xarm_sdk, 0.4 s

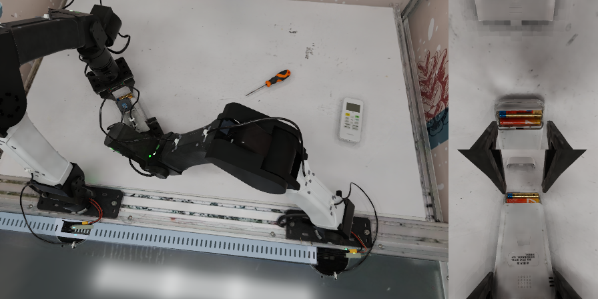R 211 205 14, 67 47 -57, 58 -82 1, 56. L 300 266 36, 2 -4 -100, 59 -81 4, 47. Camera -114 -67 719, 38 4 -93, 11 -99 0
right.set_servo_cartesian([211.3, 204.5, 13.6, 179.0, -55.1, 36.2])
right.set_gripper_position(506)
left.set_servo_cartesian([299.6, 266.1, 36.0, 177.6, 0.3, 36.1])
left.set_gripper_position(432)

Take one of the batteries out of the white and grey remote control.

right.set_servo_cartesian([211.5, 204.7, 13.8, 179.1, -55.2, 36.2])
right.set_gripper_position(410)
left.set_servo_cartesian([299.5, 266.1, 29.3, 177.6, 0.3, 36.1])
left.set_gripper_position(430)
